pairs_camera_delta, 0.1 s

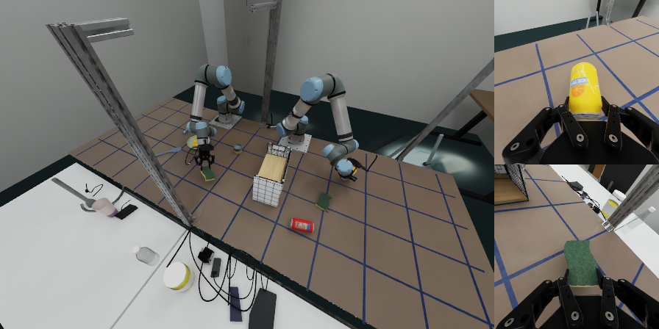R -292 33 1145, 6 99 12, -85 11 -52, 57. L 697 74 1144, 54 16 83, 63 58 -52, 67. Camera 955, 1 -67 -74

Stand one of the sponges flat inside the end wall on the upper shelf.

R: position x=+76 y=-18 z=-76 rotation rx=+1.5 ry=-25.1 rz=-0.6 grip=-40 | L: position x=+0 y=+0 z=+0 grip=-40
